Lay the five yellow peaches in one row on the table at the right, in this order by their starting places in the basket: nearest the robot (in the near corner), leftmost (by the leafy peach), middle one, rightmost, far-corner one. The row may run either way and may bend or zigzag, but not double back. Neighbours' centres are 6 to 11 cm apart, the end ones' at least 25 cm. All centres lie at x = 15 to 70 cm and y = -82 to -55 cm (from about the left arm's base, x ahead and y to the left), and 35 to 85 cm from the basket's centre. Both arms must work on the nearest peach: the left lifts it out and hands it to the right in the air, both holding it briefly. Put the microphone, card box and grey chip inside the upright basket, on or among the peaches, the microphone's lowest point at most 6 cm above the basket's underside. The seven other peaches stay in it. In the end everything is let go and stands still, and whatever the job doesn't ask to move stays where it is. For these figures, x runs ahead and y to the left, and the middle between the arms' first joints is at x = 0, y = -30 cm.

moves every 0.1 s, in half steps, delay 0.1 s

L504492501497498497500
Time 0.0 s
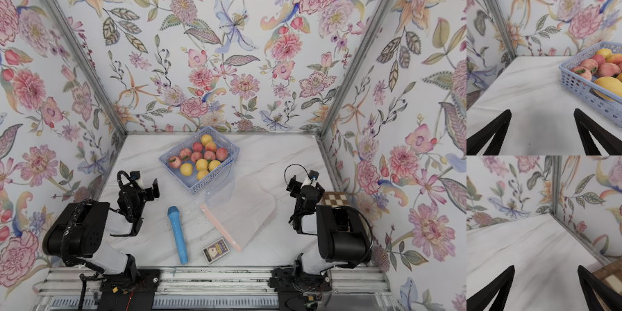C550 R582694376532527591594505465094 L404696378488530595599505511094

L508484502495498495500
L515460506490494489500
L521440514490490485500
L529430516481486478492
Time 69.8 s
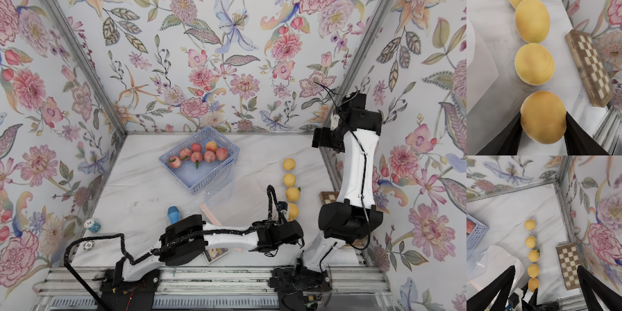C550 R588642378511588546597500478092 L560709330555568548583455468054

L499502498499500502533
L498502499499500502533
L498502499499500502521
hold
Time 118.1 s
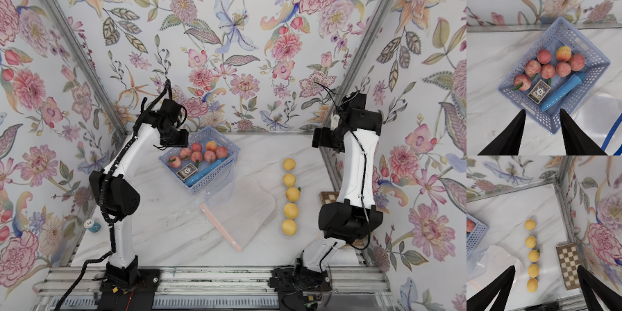C550 R588642378511588546597500478092 L447666404509590543600494492052

L498512499
L499512498
L501512498
L501508498
L501506498
hold
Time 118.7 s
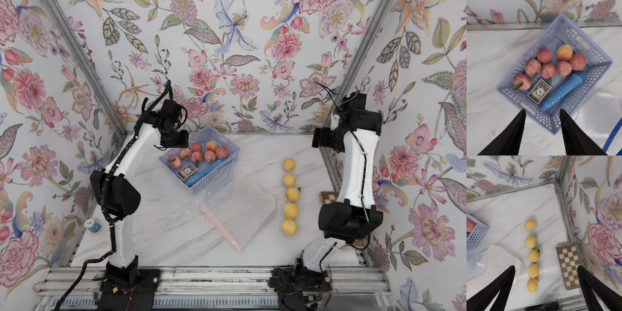C550 R588642378511588546597500478092 L447667403509591541600494493052

hold
hold
hold
hold
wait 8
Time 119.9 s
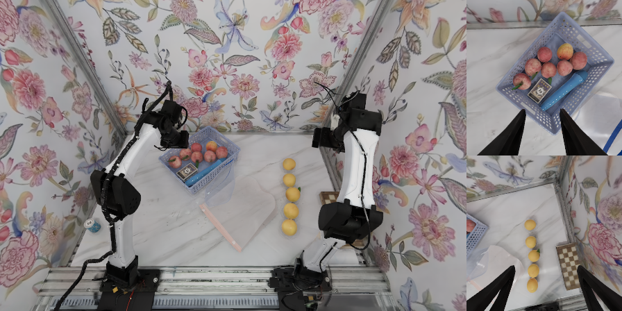C550 R588642378511588546597500478092 L446667403508591541600494493052

done
